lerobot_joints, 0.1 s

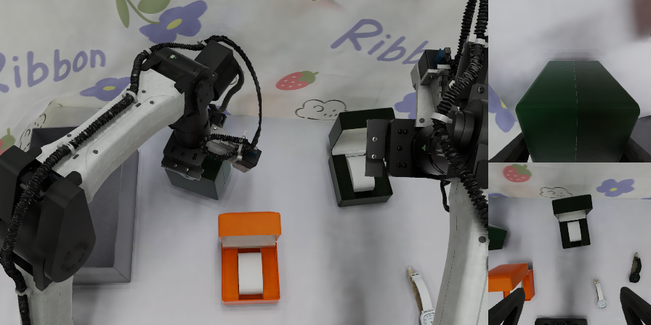R joints -13 76 97 -85 -7 -11, 271 -271 306, 45 1 -89, 0 -100 -1, 94. L joints -30 118 104 -74 -2 78, 353 31 111, 4 1 -100, -95 31 -4, 78. Camera -12 -66 826, 44 2 -90, 4 -100 0
{"right_j1.pos": -13.0, "right_j2.pos": 76.5, "right_j3.pos": 97.3, "right_j4.pos": -84.5, "right_j5.pos": -6.6, "right_j6.pos": -11.3, "right_grip.pos": 100, "left_j1.pos": -30.0, "left_j2.pos": 117.9, "left_j3.pos": 103.5, "left_j4.pos": -73.6, "left_j5.pos": -1.8, "left_j6.pos": 78.2, "left_grip.pos": 83}

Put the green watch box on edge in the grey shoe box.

{"right_j1.pos": -13.0, "right_j2.pos": 76.5, "right_j3.pos": 97.3, "right_j4.pos": -84.5, "right_j5.pos": -6.6, "right_j6.pos": -11.3, "right_grip.pos": 100, "left_j1.pos": -29.0, "left_j2.pos": 109.7, "left_j3.pos": 109.9, "left_j4.pos": -80.8, "left_j5.pos": -0.7, "left_j6.pos": 77.0, "left_grip.pos": 59}
